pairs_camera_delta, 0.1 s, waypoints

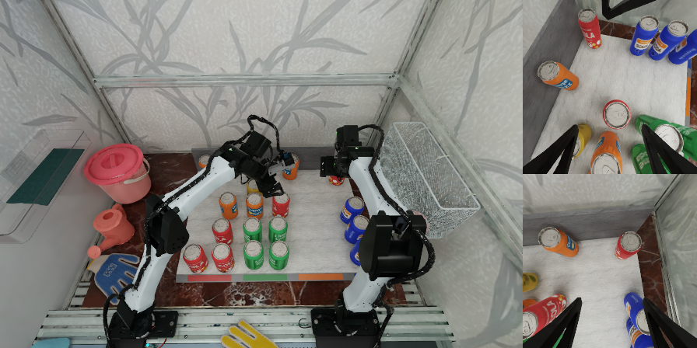R 266 -13 872, 10 13 99, 99 5 -11, 80. L 56 33 857, 60 35 72, 28 75 -60, 80. Camera 877, -1 -64 -77

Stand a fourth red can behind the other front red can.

R: position x=+3 y=+11 z=+8 rotation rx=-3.3 ry=-3.8 rz=-0.8 grip=+1 | L: position x=+9 y=+16 z=+6 rotation rx=-1.0 ry=+1.6 rz=+1.9 grip=+1
